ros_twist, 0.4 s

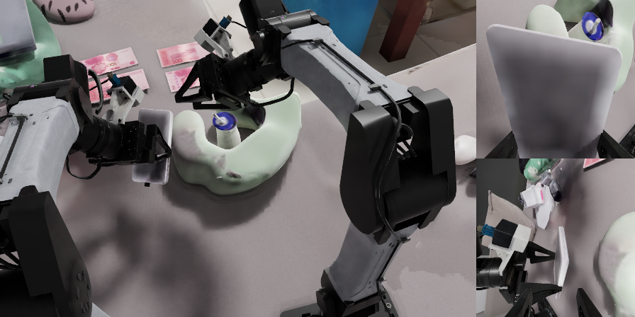R 364 -4 232, 20 81 -55, 25 -59 -77, 47. L 327 87 155, 23 -51 -83, -42 -82 39, 76. Camera -111 27 721, 56 -14 -82, -24 -97 0

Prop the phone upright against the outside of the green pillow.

right_twist: {linear: {x: 0.000, y: 0.000, z: 0.000}, angular: {x: 0.00, y: 0.00, z: 0.00}}
right_gripper: {position: 0.046}
left_twist: {linear: {x: 0.000, y: 0.000, z: -0.003}, angular: {x: 0.00, y: 0.03, z: 0.01}}
left_gripper: {position: 0.035}
